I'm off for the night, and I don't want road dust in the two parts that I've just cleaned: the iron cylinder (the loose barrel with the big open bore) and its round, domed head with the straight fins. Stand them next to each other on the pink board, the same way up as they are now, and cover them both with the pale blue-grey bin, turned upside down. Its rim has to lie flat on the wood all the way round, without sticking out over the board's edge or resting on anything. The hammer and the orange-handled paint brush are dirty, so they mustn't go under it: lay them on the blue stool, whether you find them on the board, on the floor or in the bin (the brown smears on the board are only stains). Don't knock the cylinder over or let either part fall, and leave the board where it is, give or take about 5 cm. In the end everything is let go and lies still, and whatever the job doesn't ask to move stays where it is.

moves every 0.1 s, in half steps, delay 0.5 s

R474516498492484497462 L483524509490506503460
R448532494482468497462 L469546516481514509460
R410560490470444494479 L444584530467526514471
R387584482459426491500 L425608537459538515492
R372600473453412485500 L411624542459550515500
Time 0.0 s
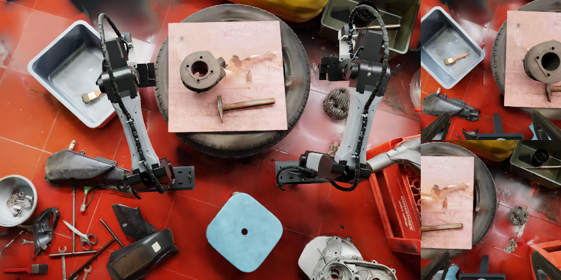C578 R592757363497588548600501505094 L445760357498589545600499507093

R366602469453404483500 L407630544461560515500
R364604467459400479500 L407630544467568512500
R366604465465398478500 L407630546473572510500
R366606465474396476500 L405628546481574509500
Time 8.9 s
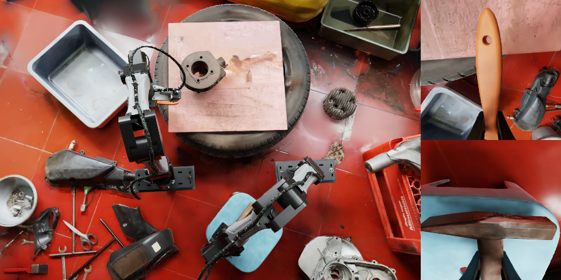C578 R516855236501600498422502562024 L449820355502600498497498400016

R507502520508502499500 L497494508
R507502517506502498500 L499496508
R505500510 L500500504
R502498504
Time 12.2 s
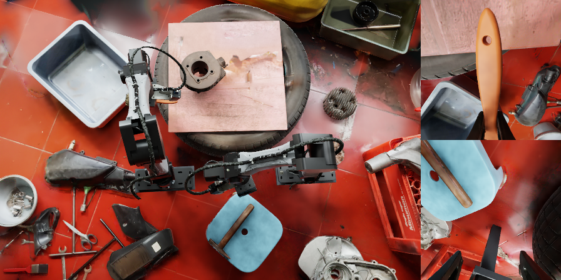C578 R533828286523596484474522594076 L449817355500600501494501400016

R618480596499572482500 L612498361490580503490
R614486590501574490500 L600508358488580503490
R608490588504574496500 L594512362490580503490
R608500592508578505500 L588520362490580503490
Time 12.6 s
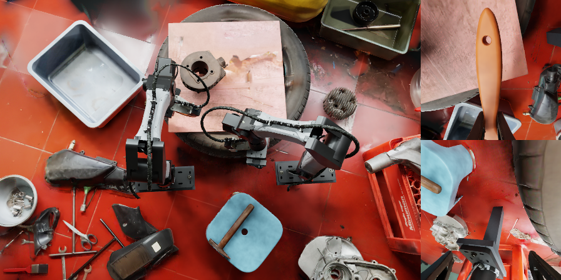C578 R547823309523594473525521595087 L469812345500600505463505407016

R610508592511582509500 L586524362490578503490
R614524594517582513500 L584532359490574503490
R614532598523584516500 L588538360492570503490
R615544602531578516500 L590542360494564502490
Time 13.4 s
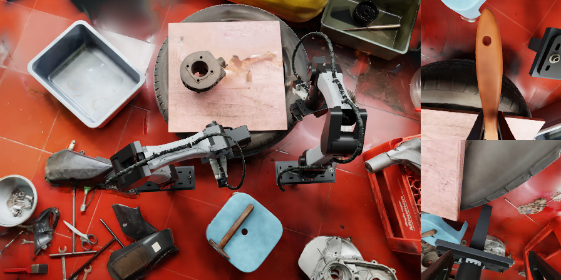C578 R588821340494595471595514527087 L507814301498600499401498485016

R624594615543526485500 L588556360499538492490
R617600610538510477500 L584564361499536492490
R613602604534500468500 L580570363500534494490
R598596591528494466500 L569578376500532494490
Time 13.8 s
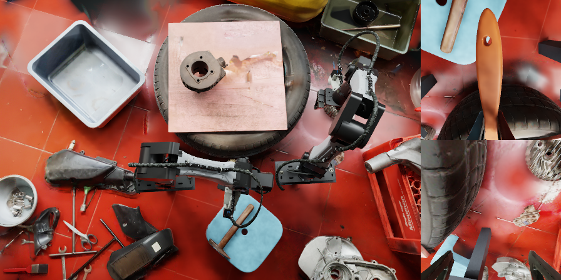C578 R609830352481598490598518488087 L520821278495600500403495524016

R587592574522488465500 L560582388500530494490
R564580557518490473500 L541586423500522496490
R545570541513492481500 L530588448500516496490
R530546530509494487500 L515578479500510496490
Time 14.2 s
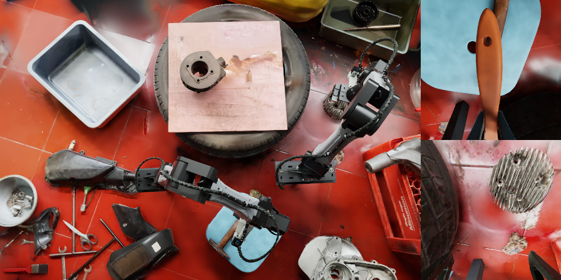C578 R626845364487599507596514475087 L534832254496600501412496548016

R520528523507494490500 L511568493500504496490
R515516517504496494500 L510540501
R511514515504496496500 L504524504
R507514511 L497514508
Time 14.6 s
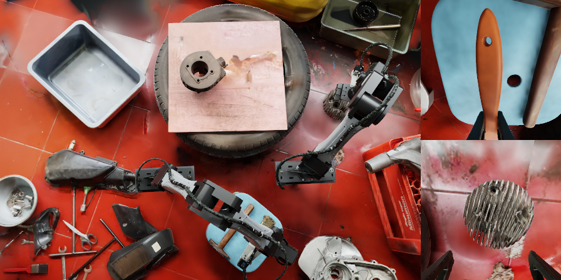C578 R636859372499599515597505478087 L542846235497600502421497561016

R507514511 L493512510
R505514508 L491512511502500502526
R504508504 L489512511502500504526
R502504502 L489510511502500504522
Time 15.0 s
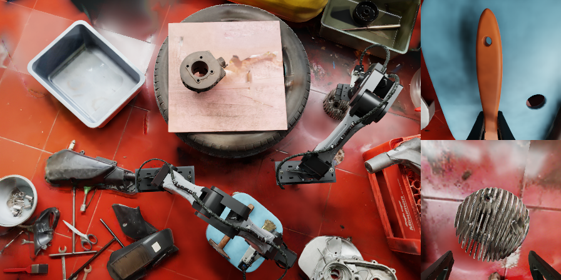C578 R638861374502599517598502479087 L544855233499600501423499563016

L491508507
L494506506
L496504504
hold
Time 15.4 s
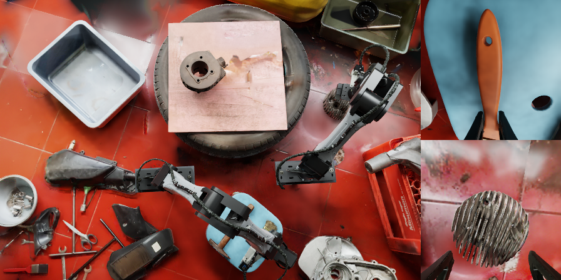C578 R639863375503598518598501480087 L545855233500600500423500563030

hold
hold
hold
hold
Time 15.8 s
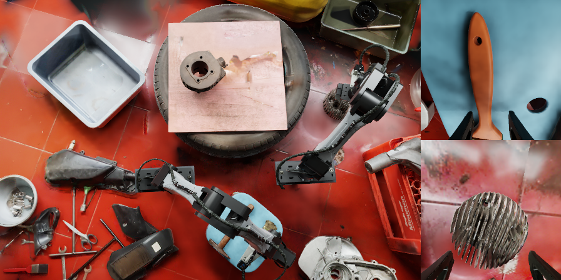C578 R639863375503598518598501481087 L544856233499600501423499564041

R500512504500496500500 L500482500500500500505
R501524508500494500500 L500464500500500500505
R501534508500492500500 L500446498
R500538506500494500500 L502428496
R500536506 L495400512496488500500
R499534508 L490376525492476501500
R501532508 L463368566487448511500
R501530508 L431376600482426523500
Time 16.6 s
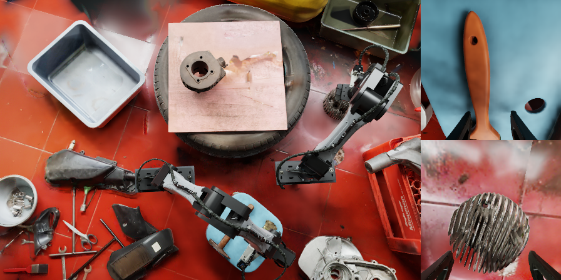C578 R639866375503598518598501482087 L543856234498600502423497564045

R501522508 L401398624484408535500
R498516504 L391410623483398539500
R498512502502498498495 L392420611483394537500
R498512500500500498495 L393426605485392537500
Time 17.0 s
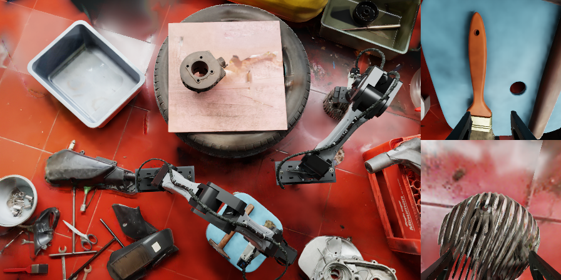C578 R639872375502599517599501483087 L542847237496600501419496559045

R498510500500500498492 L395432597488392535500
R498508498500500500495 L397438593490392535500
R498508498 L398444587494394536500
R498506498 L400448585496394536500
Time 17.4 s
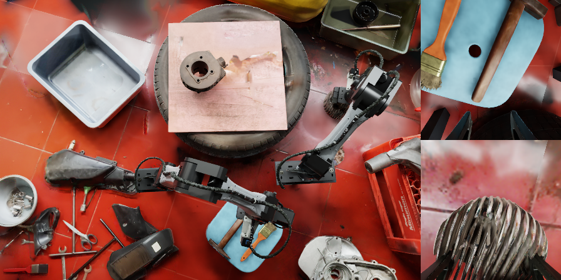C578 R639875376502598518599501484086 L530833259484598491403486517045

R498506498500500498460 L400452579500394536500
R498506498500500498460 L398456577504396536500
R498506498500500500460 L397462573506398536500
R498506498500500500460 L395468573510398537500
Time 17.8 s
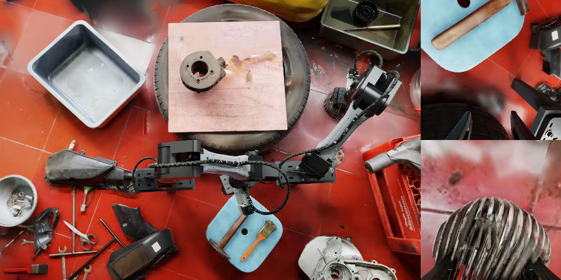C578 R639876376502598518599501484078 L515825279478594475412470463045

R498506498500500500460 L391476571513400539500
R498506498 L389480571515402539500
R498506498 L383486568517402539500
R498506498 L379490568519402539500
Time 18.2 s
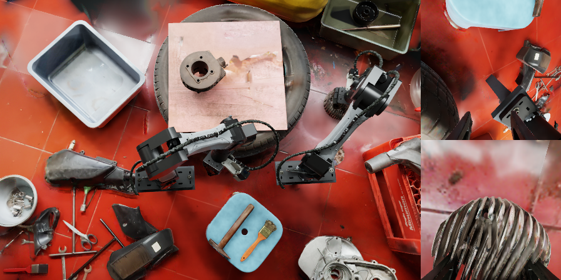C578 R639876376502598518599501484076 L502821296482591463453459422045

R498506498 L371496565521404540500
R498506498 L369500565523404538500
R498506498 L365508569525404538500
R498506498 L365514575528404536500
